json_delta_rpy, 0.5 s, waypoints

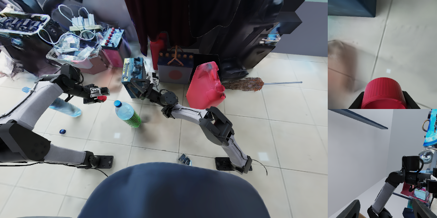R 353 154 302, 27 83 49, 18 46 -87, 74. L 360 385 143, 23 -26 -94, -97 -14 -20, 47. Camera 51 -4 725, 38 1 -92, 1 -100 -1

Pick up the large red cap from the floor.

{"right": {"position": {"x": 0.1, "y": 0.0, "z": 3.8}, "rotation": {"roll": 0.3, "pitch": -0.3, "yaw": -0.1}, "grip": 0.80}, "left": {"position": {"x": -1.2, "y": -39.6, "z": 93.4}, "rotation": {"roll": -15.6, "pitch": -10.3, "yaw": 3.3}, "grip": 0.46}}
